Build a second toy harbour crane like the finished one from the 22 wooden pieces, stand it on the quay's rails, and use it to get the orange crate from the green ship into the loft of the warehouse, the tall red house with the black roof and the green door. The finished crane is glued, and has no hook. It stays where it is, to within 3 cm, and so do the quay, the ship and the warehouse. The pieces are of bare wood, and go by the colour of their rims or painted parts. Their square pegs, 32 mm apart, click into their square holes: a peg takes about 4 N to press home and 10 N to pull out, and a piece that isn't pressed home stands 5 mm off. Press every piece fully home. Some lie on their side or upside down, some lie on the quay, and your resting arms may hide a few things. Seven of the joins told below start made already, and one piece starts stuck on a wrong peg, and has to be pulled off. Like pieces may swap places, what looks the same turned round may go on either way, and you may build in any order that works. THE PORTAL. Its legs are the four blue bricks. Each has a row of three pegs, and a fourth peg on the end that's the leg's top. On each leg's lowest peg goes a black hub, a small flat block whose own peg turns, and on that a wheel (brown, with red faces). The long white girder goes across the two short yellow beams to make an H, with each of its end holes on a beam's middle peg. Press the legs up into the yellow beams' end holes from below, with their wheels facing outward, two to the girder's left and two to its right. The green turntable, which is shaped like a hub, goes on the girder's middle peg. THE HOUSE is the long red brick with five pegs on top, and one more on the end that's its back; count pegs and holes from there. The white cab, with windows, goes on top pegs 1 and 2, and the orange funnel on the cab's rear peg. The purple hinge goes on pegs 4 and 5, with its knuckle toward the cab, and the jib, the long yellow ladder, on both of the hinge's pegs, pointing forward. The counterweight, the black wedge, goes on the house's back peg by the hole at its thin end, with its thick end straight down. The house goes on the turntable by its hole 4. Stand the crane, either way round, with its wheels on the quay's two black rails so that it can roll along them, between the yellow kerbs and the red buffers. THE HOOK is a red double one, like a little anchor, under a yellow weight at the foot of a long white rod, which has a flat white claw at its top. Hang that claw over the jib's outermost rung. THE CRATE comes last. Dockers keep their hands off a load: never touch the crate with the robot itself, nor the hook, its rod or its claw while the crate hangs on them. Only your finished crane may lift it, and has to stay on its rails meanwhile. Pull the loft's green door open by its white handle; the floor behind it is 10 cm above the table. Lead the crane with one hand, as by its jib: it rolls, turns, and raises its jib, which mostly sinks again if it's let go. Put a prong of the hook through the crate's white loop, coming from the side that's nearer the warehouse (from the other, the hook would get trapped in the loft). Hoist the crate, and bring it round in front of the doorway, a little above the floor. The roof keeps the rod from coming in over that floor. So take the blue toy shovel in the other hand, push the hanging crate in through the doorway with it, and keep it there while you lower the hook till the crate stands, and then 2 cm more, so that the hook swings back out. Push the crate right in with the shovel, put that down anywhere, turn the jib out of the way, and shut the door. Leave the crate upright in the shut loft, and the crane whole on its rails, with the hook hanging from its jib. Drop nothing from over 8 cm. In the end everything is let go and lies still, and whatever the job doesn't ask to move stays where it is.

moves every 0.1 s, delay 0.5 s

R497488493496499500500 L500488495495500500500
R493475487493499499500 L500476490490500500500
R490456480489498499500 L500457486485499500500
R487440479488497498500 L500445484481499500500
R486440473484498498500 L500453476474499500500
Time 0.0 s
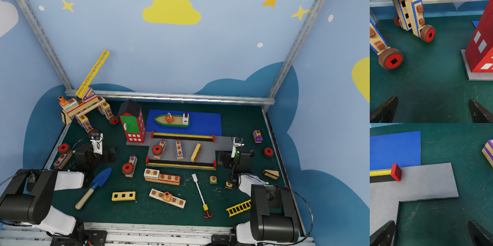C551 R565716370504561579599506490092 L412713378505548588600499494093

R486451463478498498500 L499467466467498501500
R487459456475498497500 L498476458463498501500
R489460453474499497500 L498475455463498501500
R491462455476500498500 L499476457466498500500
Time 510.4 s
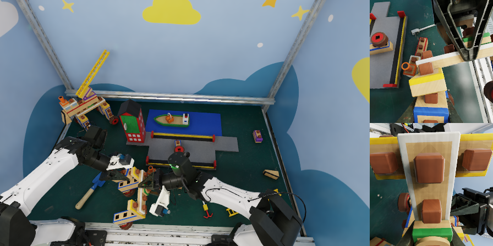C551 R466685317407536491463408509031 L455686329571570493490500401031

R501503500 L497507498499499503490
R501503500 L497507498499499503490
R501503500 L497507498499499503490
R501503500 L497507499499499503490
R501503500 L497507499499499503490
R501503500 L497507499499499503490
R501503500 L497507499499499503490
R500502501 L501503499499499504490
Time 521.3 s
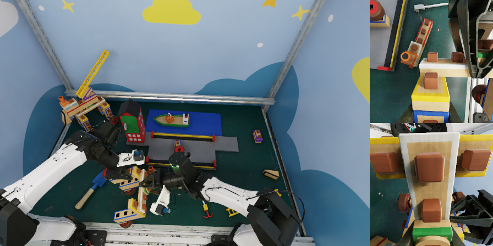C551 R467686319407536492463408509031 L457687330551586494509488401031

R499496501 L498498502
R499496501 L498498502
R500497501 L498498502
R500497501 L499499502
R500497501 L499500502
R500498501 L499500502
R500498501 L499500502
R500498501 L499500502
R500498501 L499500502
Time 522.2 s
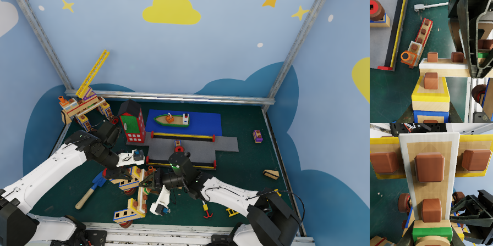C551 R466686319407536492463407509031 L456686330551586494509488401031

R500498501 L499500502
R500498501 L499500502
R500498501
R500498501 L499500502
R500498502 L497503501500499503490
R500497504501501501490 L496505501499499505490
R500497505 L495507501499499506490
R500496507502502502490 L493508500498499506490
R501496508502502502490 L490510498497499507490
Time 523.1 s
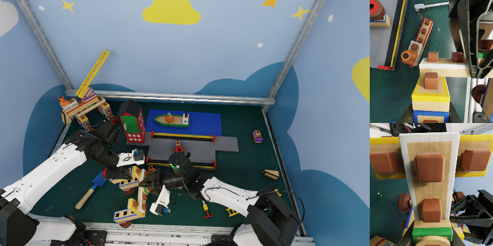C551 R466686319407536492463407509031 L456686330551586494509488401031

R501496508502502502490 L490511498497499507490
R501496508502502502490 L490511498496499507490
R501496507502502501490 L490511498496499507490
R501496507502502501490 L490512498496499507490
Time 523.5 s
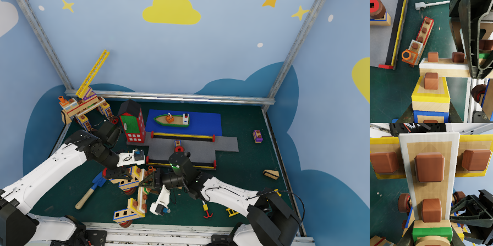C551 R466686319407536492464407509031 L456686330549587495510489401031

R501497507502502501490 L490512497496499506490
R501497507502502501490 L491512497497499506490
R501497507502502501490 L491512497497499506490
R501497507502502501490 L491512496496499506490
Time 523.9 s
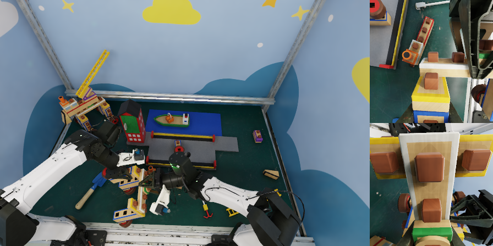C551 R466686319407535493464407508031 L456686330549587495510489401031

R501497507502502501490 L490512497496499506490
R501497507502502501490 L491512497496499506490
R501497506 L491512496496499506490
R500497506 L491512495496500507490
R500497504 L490512495496500507490
R500497504 L490512494495499507490
R500497504 L489513495495499507490
R500497504 L489513495495499507490
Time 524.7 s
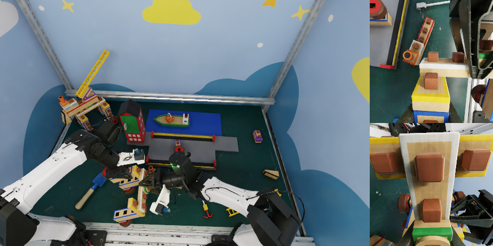C551 R466686319407535493464407508031 L456686331549587496510489401031

R500497504 L489513495495499507490
R500497504 L490513494495499507490
R500497503 L490513494495500507490
R500497503 L490512493495500507490
R499497503 L490513494495499507490
R499498502 L489513493495500507490
R499498502 L489513493495499507490
R499498502 L489513493495499507490
R499497502 L490513493495500507527
R499498503 L489513493495499507527
R499497502 L489512493495500507524
R500499503 L490511488494501505500
R500499503 L491510486493502505500
R500499503 L491510486493502505500
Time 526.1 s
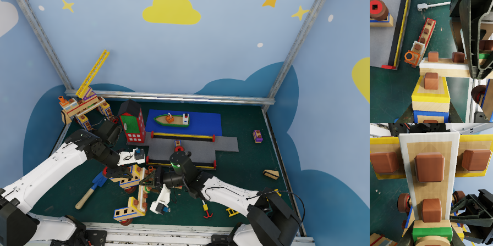C551 R467685320407535494464407508031 L457685331549587496510490401032

R500499503 L489498486496502503500
R500499503 L488486487498502501500
R500500503 L487474486501502498500
R501501502 L484466484502502497500
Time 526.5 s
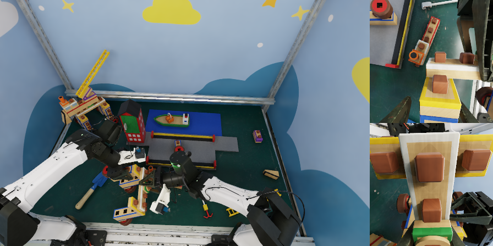C551 R466685320406535493465407507031 L457686333548588499512492401057

R501503501 L483463487502500497500
R502505501 L484462492502497497500
R502506500498501498490 L486474492499497498500
R502506500498501498490 L485480498499493499500
R502506500498501498490 L483483503499489498500
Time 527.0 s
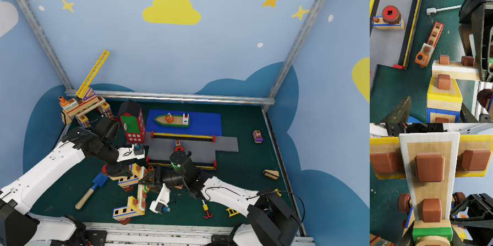C551 R466684320406533494466406506031 L457682335550587503513495401057

R502506500498501497490 L485488501498490499500
R502506500498501497490 L484489507501487499500
R502506500498501497490 L482488513503485498500
R502506500498501497490 L477486521505480498500
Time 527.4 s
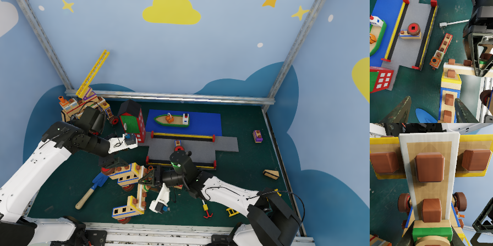C551 R466683321406533494467406505031 L454667339555582516519506402057

R502506500498501497490 L474484526506478499500
R512496499500500501490 L472488526505477500513
R521485498503499504490 L469492526504476501513
R531477499504499507490 L469500521501477503507
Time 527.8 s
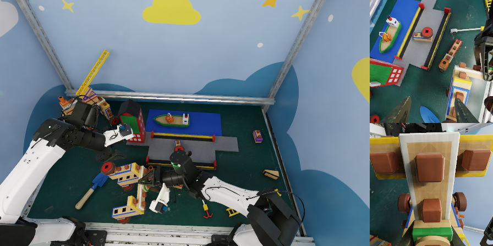C551 R466683321406532494467406505031 L451661344556579526531509406057

R539479502504500508490 L471504516499478504500
R539490502502500506490 L474507512497481505500
R539500505499502503490 L475510509496481505500
R538502508498504502490 L477513507494481505500
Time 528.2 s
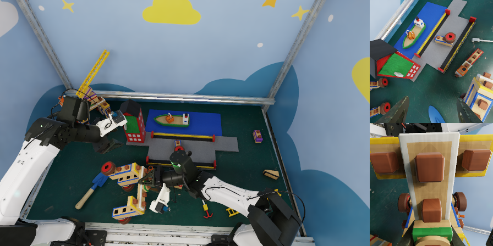C551 R466683320406533494467406505031 L446656353552574542549514414063

R538503511497505502490 L479516504493481505500
R538504514496507501490 L484519501492481504500
R537507515495508501490 L488520498492482504500
R536510516494509500490 L492521496492482503500
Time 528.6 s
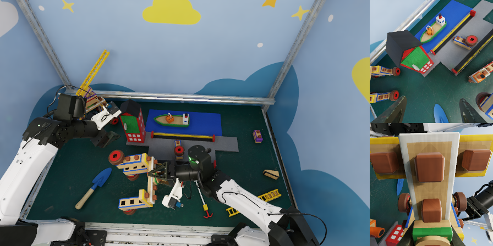C551 R477669323402520499480402496031 L439654361540572556568517429069

R535512518493511500490 L498524493491482502500
R535513521492512500490 L502527490491482501500
R534514522491513500490 L504530488491482501500
R534514525490515501490 L508531487492481499500
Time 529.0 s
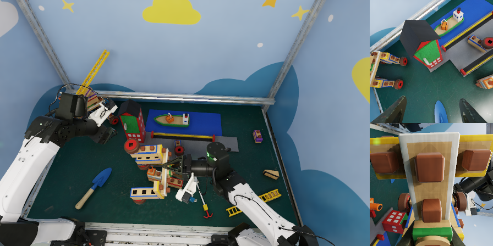C551 R490662328401513507486401492031 L435655364528574561580516443069

R534514526490515501490 L511529487493480498500
R533514526491515501490 L512527487495481498500
R534512529492516501490 L516528487496481497500
R534510530492517502490 L520531488497480497500
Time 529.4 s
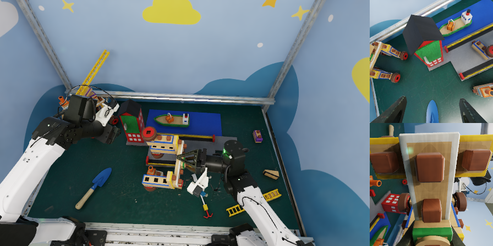C551 R502658335402509520489401490031 L438657364522575563589512455069

R532509531493517502490 L521531489498481497500
R531508532493517502490 L522532492499482497500
R531508535494517502490 L520533494500482498500
R533505538494519502490 L522533495500482499500
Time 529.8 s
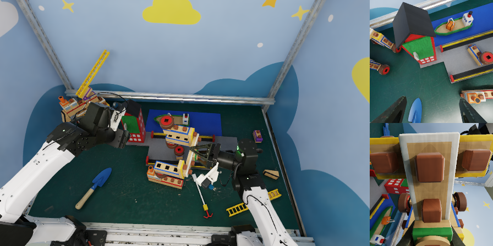C551 R513657342406508535489401493031 L446661361518575563595504468069

R525504530495515502490 L510527496500486502500
R525502530496516502490 L509528499501487503500
R527502531497517502490 L510529500502487504500
R533501537497520503490 L518535500502488505500
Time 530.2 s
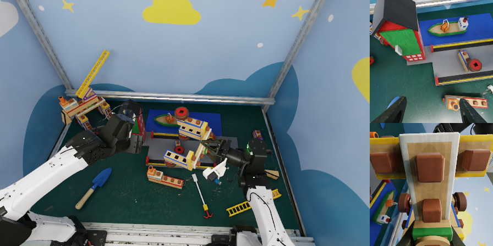C551 R522656348411507546490401494031 L457666358517574565598495480069

R527503531497517502490 L510532498500491507500
R527502531497517502490 L508531501501491508500
R527501532498518503490 L508527504503491509500
R532500536499520503490 L515531505504491510500
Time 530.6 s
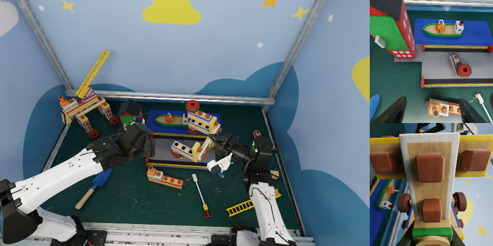C551 R530656355418506557490401497031 L468671357515571569599486493069

R527501530498518503490 L509525502503494510500
R527500530499518503490 L508523504504493510500
R528498530500519503490 L507521508505493511500
R532497534501521503490 L514526511506492512500
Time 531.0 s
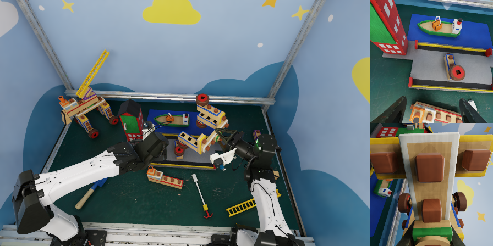C551 R537655362426506567491400498031 L478679357511570571599484500069

R528498528501518503490 L506525505504495513500
R526498525501517503490 L503527505504495514500
R524497523502517503490 L503525508504495515500
R524495524502517503490 L511529511505494515500
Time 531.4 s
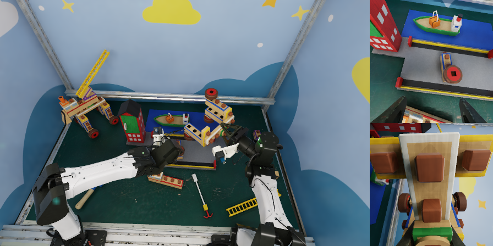C551 R542655367433505574492400499031 L485687358507569572599485504069

R520496520502514502490 L503527506503496515500
R517496516502511502490 L497530504502496516500
R513497511502509502490 L492526505503496516500
R511497509502507502490 L494525507503496516500
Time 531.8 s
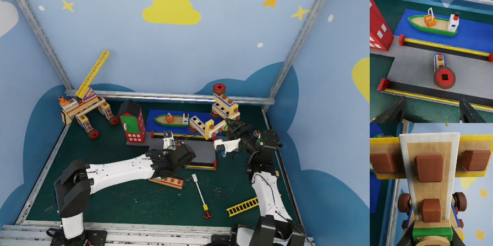C551 R548654374444504582493400500031 L495694361502565576599486509069

R510497509502507502490 L493527505502497516500
R510498508501506502490 L489523501501498516500
R510498508501506502490 L486518500501499515500
R510499508501506502490 L484515499501499514500
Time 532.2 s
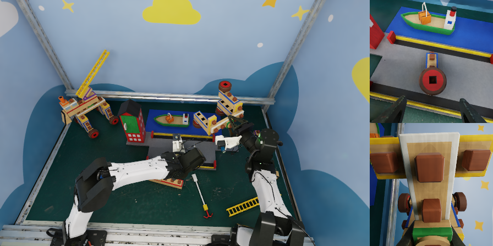C551 R551654377450503587493400500031 L502701365497562578599489512069

R509499508501506502490 L484515499500499514500
R509499508501506501490 L482518499499500514500
R509499508501506501490 L482521499499500514500
R509499508501506501490 L482522499499500514500
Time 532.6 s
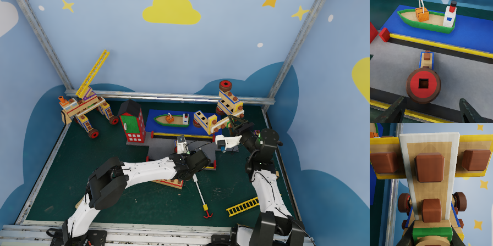C551 R551654377451503587493400499031 L505708367494561579599491515069

R509499508501506501490 L480525498498500515500
R509499508501506501490 L478526496497500517500
R508498507501505501490 L477524495496500517500
R506498505501504501490 L477521494496500517500
